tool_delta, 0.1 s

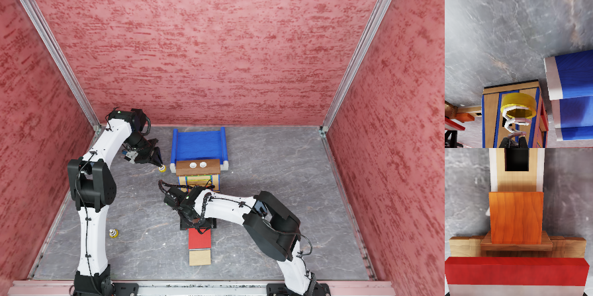R -80 861 352, 0 98 18, 100 -1 6, 78. L -246 778 562, 43 90 -7, 17 0 99, 8. Camera 893, 0 77 64, 100 0 0

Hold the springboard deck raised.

R499500476501521500497 L500500500500500500497
